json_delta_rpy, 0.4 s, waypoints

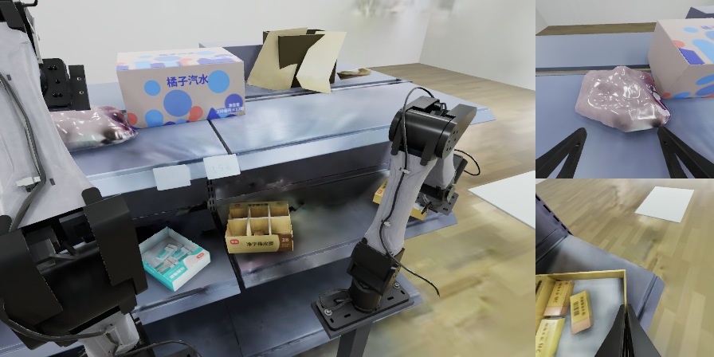R 192 -620 47, 45 -63 -63, -86 -50 -10, 4. L 271 268 433, 85 0 -52, -2 -100 -2, 92. Camera -312 118 583, 79 -32 -52, -37 -93 0

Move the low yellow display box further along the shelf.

{"right": {"position": {"x": -4.7, "y": -3.7, "z": -7.8}, "rotation": {"roll": -0.9, "pitch": 1.2, "yaw": -1.0}, "grip": 0.01}, "left": {"position": {"x": 0.0, "y": 0.0, "z": 0.1}}}
